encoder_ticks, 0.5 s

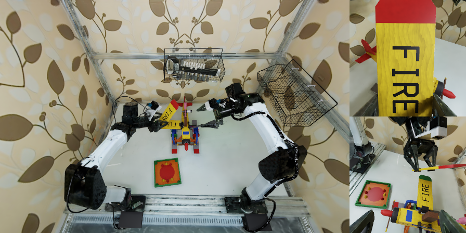R joints 14 98 103 -70 -66 -76, 306 -74 344, -6 93 -37, 97 15 21, 80. L joints -10 78 60 -14 47 20, 352 113 276, 44 -82 -36, -87 -49 6, 62. Camera -124 31 871, 64 3 -77, 2 -100 -2
2203,3158,3217,1248,1297,1180,80,1934,2932,2731,1894,2580,2273,62

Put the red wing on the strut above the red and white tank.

2203,3144,3214,1240,1278,1184,81,1851,2923,2625,2196,2651,2270,20
